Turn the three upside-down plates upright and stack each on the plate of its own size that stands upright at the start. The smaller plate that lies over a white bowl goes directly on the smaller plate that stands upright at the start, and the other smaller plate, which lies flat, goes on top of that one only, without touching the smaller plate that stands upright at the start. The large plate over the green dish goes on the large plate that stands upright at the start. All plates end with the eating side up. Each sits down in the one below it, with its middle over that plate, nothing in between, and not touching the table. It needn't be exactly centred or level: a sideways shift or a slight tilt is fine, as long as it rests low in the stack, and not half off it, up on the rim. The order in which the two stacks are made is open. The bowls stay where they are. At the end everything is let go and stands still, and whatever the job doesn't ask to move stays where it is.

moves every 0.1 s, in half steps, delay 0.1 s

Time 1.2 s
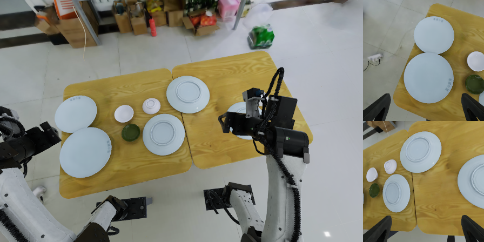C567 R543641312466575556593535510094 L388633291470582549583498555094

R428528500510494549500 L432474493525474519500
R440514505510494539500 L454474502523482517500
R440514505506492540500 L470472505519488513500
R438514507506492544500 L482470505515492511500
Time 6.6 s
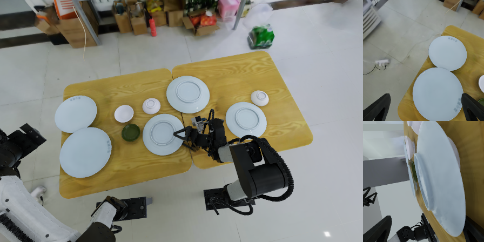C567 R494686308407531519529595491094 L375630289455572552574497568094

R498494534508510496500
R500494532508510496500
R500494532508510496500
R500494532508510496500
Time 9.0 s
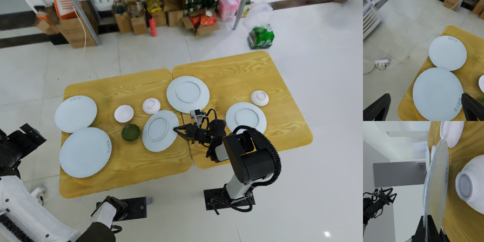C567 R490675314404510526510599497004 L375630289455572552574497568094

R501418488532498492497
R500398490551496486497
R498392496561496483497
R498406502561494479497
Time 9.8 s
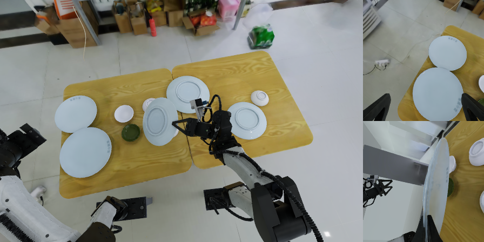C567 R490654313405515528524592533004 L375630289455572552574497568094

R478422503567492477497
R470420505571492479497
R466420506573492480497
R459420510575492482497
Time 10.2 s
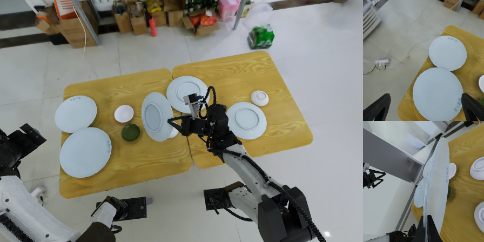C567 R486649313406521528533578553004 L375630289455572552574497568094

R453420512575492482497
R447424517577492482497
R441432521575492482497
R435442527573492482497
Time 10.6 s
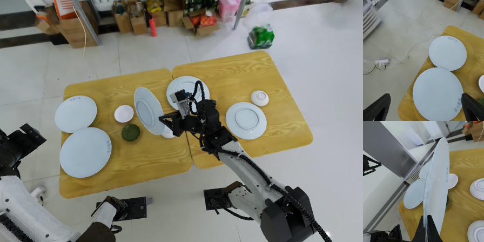C567 R477643314407524528537557574004 L375630289455572552574497568094

R431446529573492482497
R427446528575492484497
R422442530577492486497
R418442532577490488497
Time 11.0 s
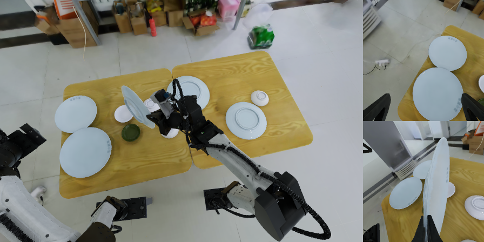C567 R466644316409530528538532587004 L375630289455572552574497568094

R414440536577490488497
R414442536577490488497
R412444536577490490497
R438440529562492497497
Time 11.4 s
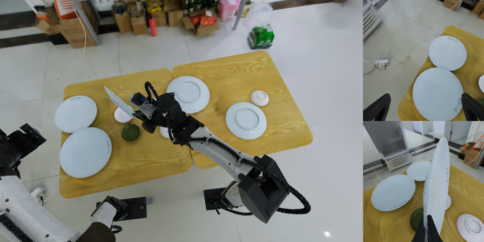C567 R452646318411535529533504594004 L375630289455572552574497568094

R438442531562492497497
R432442533562492497497
R436436531556492501497
R429442527558490501497
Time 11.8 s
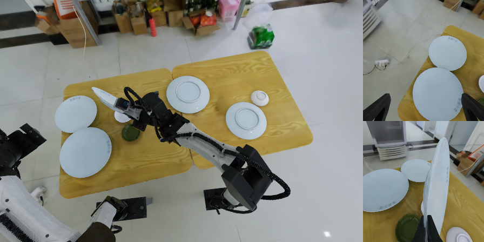C567 R443650321413538531526483595004 L375630289455572552574497568094

R427446526560488499497
R435442527554490501497
R431446529556490499497
R427450528558490497497
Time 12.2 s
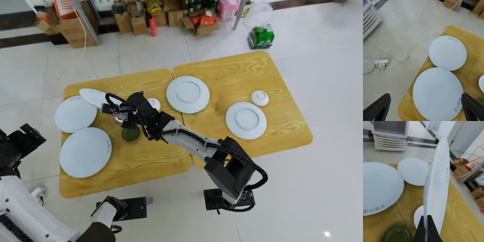C567 R434653323414539532519467592004 L375630289455572552574497568094

R435444527552490503497
R431452527554490501497
R427458526556488497497
R435448529552490503497
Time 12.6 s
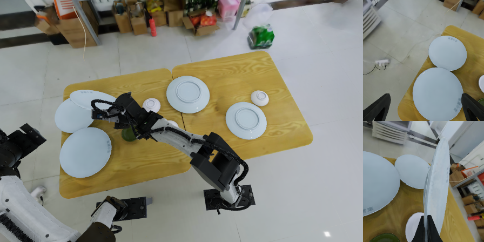C567 R425657325415542532509451587004 L375630289455572552574497568094

R435452525552488501497
R443452523548490500497
R439450527548490502497
R453444522540492508497
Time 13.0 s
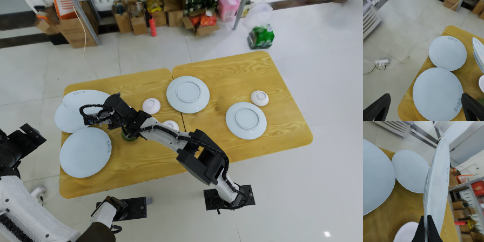C567 R416661327416544533498437578004 L375630289455572552574497568094

R461444520538492508497
R465442518536494508497
R461438520534494510497
R463436518531494512497
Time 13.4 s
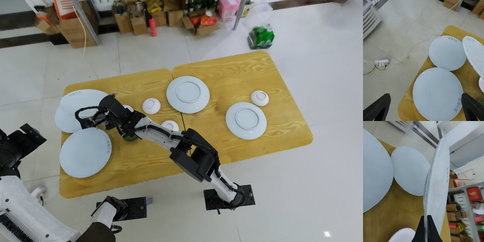C567 R411665329418545534490429570004 L375630289455572552574497568094

R465436516529496511497
R467438516527496513497
R469438516527496513497
R469438516527496513497
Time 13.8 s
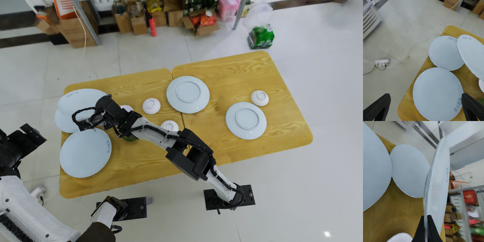C567 R408666329418545535486425565004 L375630289455572552574497568094

R471436517525496515497
R475430515521498517497
R479428513519498517497
R481424513517500519497
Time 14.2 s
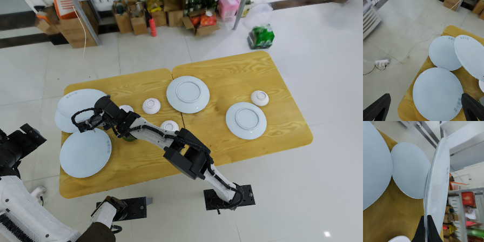C567 R407668330418546535483423562004 L375630289455572552574497568094

R479422513517500519497
R479422513517500521497
R481428511515500519497
R488446509513500517497
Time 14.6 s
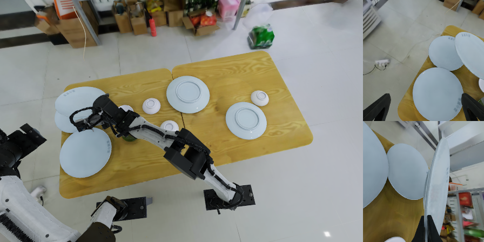C567 R406666330418544536484422560004 L375630289455572552574497568094

R492460508509500512497
R494466506507500510497
R496472504506500508497
R498478502504500506497
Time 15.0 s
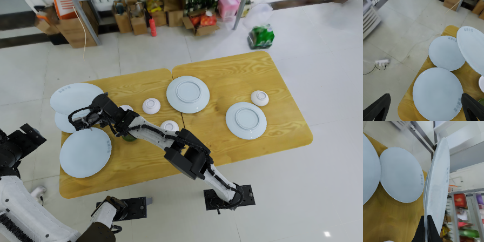C567 R404662331416539537487419557004 L375630289455572552574497568094

R498484502
R500488500
R502490500
R502492500
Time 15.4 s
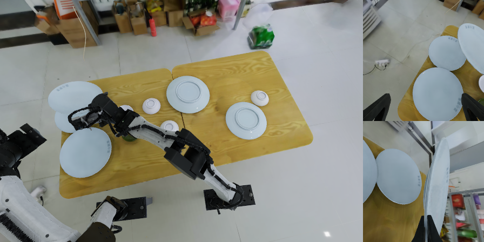C567 R404660332415537538489418556004 L375630289455572552574497568094

R502492500
R502492500
R502492500
R502492500
R502494500
R502494500
R502494500
R502494500
R500494500
R500494500
R478512503512496493497
R456530504523492485497
R438556505531490478497
R432610501532488468497
R456648496516492461497
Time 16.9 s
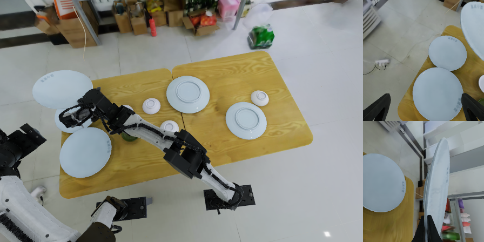C567 R397648334412527540491409541004 L375630289455572552574497568094

R482662495502496460497
R502644500494500466497
R490630505506498468497
R474630507518494467497
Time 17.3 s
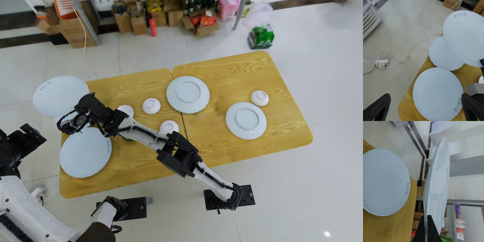C567 R392657332414532539481408533004 L375630289455572552574497568094

R464656506516494469497
R476654499506496468497
R490644492495498472497
R492640492493500476497
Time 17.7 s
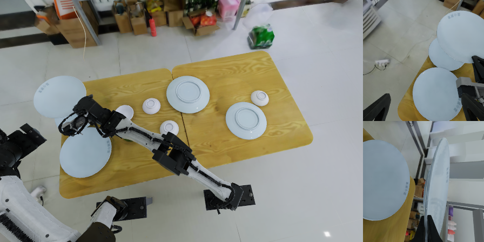C567 R388664334415533540475406523004 L375630289455572552574497568094

R488630495495500482497
R486626497497502484497
R490632498493502482497
R494628496493500480497
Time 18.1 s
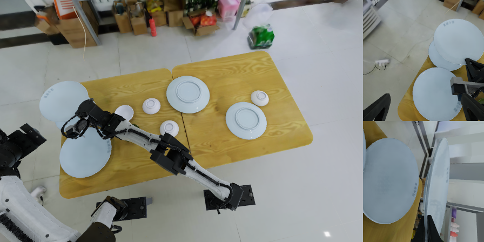C567 R387672334416536540471407523004 L375630289455572552574497568094

R496618496491500482497
R500610494491500482497
R504610492489502479497
R506614490489500477497
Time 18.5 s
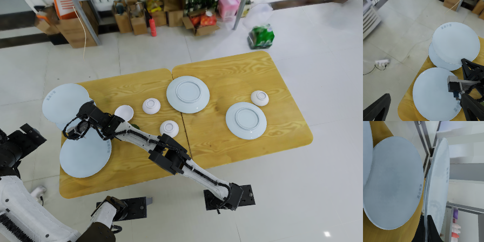C567 R385676335416537540470407523004 L375630289455572552574497568094

R506618490487500475497
R506624490487500473497
R508628490485500473497
R511624489487502473497
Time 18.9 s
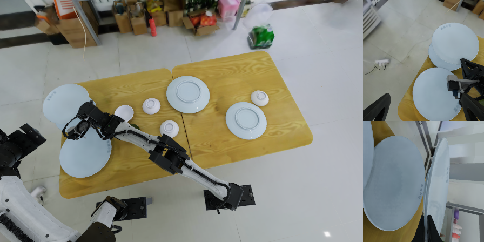C567 R385677335417538540469408523004 L375630289455572552574497568094

R511620489487502475497
R511612489489502477497
R509606488489500479497
R509602488489500481497
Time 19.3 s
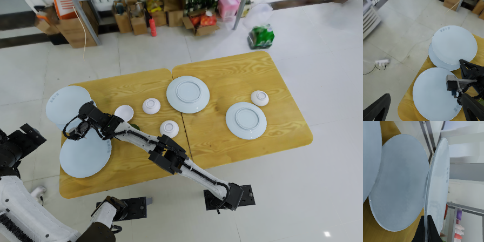C567 R385679335418541540467409524004 L375630289455572552574497568094

R509602488489500481497
R509596488489500481497
R508578490491500484497
R508544494495500490497
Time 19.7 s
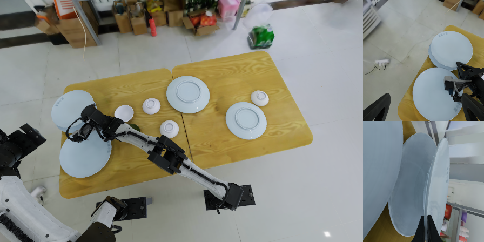C567 R386689334420547538461412527004 L375630289455572552574497568094

R504504500
R504504500
R504504500
R504504500
R504504500
R504504500
R504502500
R504504500
R504504500
R504504500
R504504500
R504502500
R504504500
R504504500
R504504500
R504504500
R504504500
R504504498496502494517
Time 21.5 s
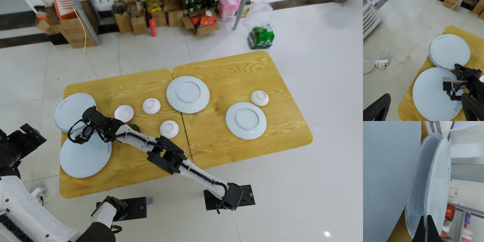C567 R386692333421548538460413527004 L375630289455572552574497568094

R506506496495500490517
R516502491491500484513
R527502487491500480500
R539506480491500478500
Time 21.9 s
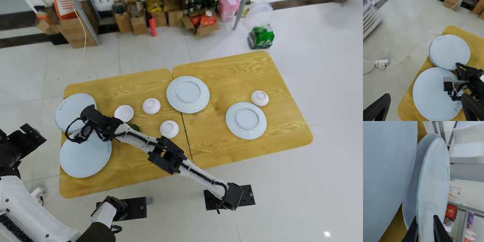C567 R387691333423553537456415531020 L375630289455572552574497568094

R547482478493500482500
R560464471495498486500
R562448471498498492500
R545426478500502498500
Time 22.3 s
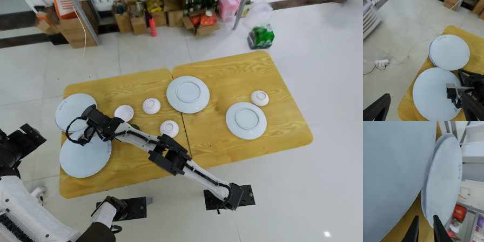C567 R394690329429561534449421535020 L375630289455572552574497568094

R520404491502506504500
R504428500502506504500
R518462503492518500500
R528486503484532497500
